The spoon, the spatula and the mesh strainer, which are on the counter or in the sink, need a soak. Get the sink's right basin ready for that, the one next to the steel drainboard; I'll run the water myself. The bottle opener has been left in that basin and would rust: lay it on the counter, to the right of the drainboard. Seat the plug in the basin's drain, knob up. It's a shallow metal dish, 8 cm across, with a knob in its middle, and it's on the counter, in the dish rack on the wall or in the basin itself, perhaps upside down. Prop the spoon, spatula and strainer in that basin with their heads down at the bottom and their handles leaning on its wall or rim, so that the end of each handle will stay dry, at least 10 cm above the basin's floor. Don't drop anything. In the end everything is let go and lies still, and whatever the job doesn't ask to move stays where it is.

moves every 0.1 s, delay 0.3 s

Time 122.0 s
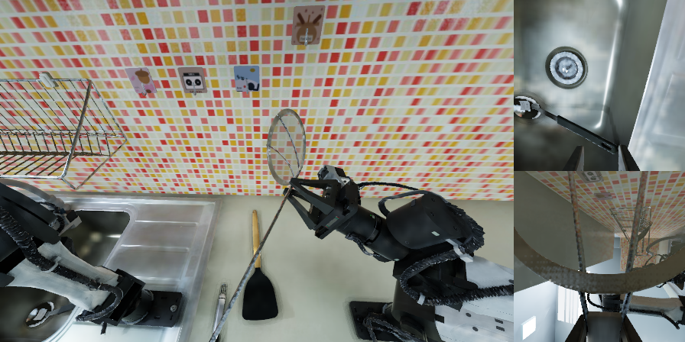C543 R509557303413472541471596504026 L364627297497599515599501512027

R502491498503500504490 L546493506506496490500
R502491498503500504490 L551491505507496490500
R503490498503500504490 L542493505506496490500
R503491498503500504490 L543495505506496489500
R502491498503500504490 L546496505506497488500
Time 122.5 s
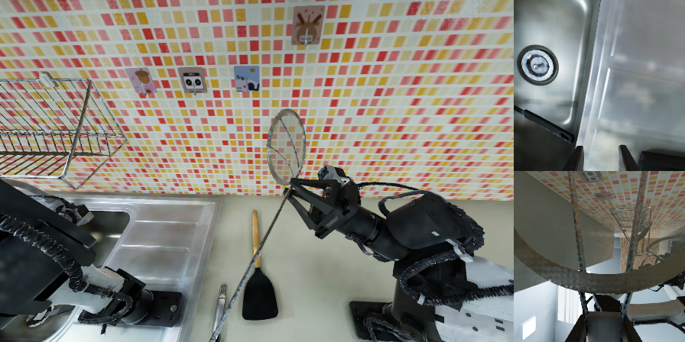C543 R509557303413472541471596504026 L379621297501598520599496516027

R502492498503500504490 L553494504506497488500
R502492499503500504490 L543495504506497490500
R502491498503500504490 L544495504505497488500
R502491498503500504490 L546495503505497486500
R503490498503500504490 L552493504506498485500
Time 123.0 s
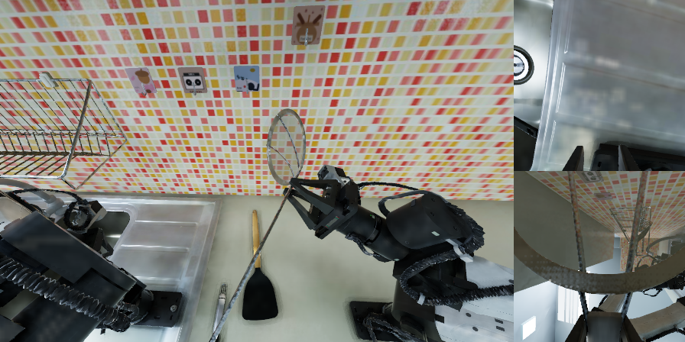C543 R509557303413472541471596504026 L394616298504597525598491518027

R503491498503500504490 L542494503505497487500
R502491498503500504490 L543492503504497485510
R501492498503500504490 L544490504504498483510
R502492499503500504490 L548486505505499482505
R503491498503500504490 L538487505504498484500
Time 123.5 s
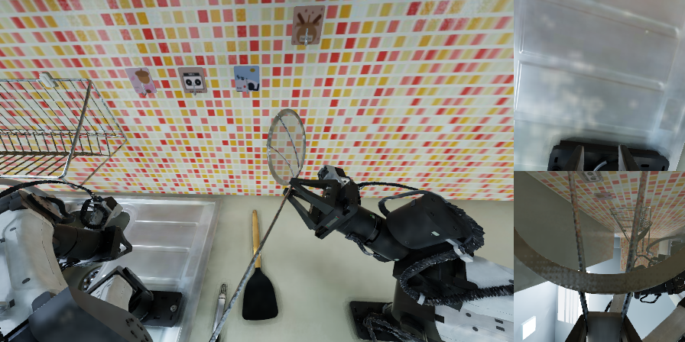C543 R509557303413472541471596504026 L409612298509595531597485517029

R503490498503500504490 L544476507504499481511
R502490498503500504490 L552466509504501477511
R502492498503500504490 L562453510505505474516
R502491498503500504490 L564447508503502471511
R502491498503500504490 L561444507500500470515
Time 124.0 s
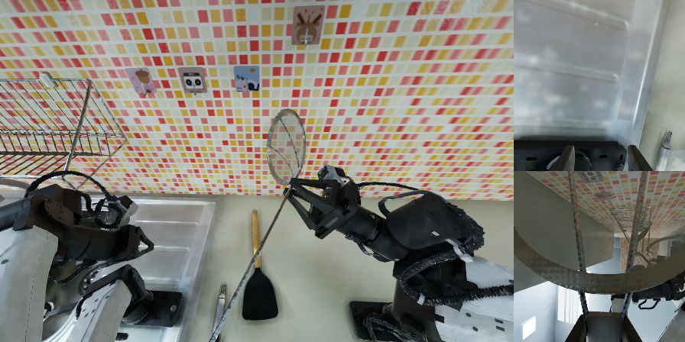C543 R509557303413472541471596504026 L425608297525591532595471511044

R502491499503500504490 L560440510500498470510
R502491498503500504490 L560436510500498469513
R503490498503500504490 L562433509500499469509
R503490498503500504490 L562431507499499469508
R502491498503500504490 L562430506499500470500
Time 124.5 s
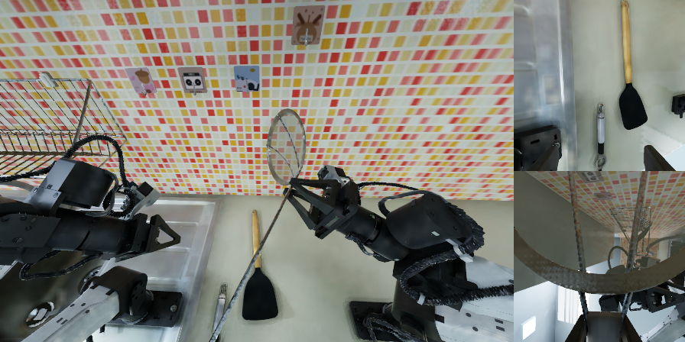C543 R509557303413472541471596504026 L447592293553581525584446495068

R502492498503500504490 L547446512500496477500
R502491499503500504490 L548444510500496476500
R502491498503500504490 L552438504500498474500
R502491498503500504490 L559428495499501471500
R503490498503500504490 L548439501501499475500
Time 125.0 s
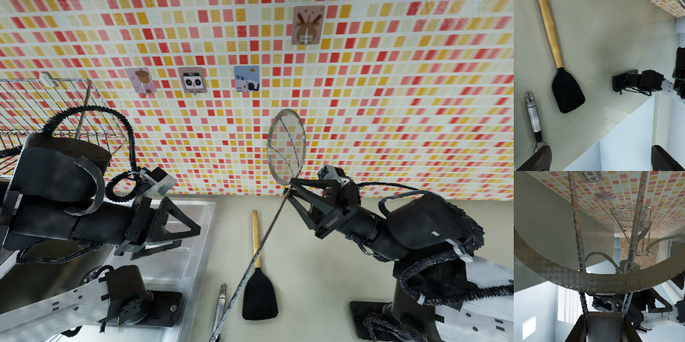C543 R509557303413472541471596504026 L464575288575564515566425492078

R502491498503500504490 L548437500499497474500
R502491498503500504490 L546443500499497475500
R502492499503500504490 L549443493499499474500
R502491498503500504490 L543456499500498478500
R503490498503500504490 L535467505501496481500
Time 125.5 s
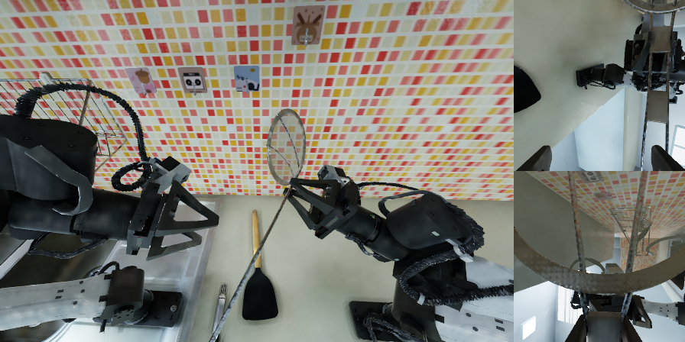C543 R509557303413472541471596504026 L477562283586550508550414494078

R503490498503500504490 L529476508501496484500
R502491498503500504490 L525484507502497488500
R502492498503500504490 L523489505502498490500
R502492498503500504490 L522490505502499490500
R502491498503500504490 L521491505502499491500
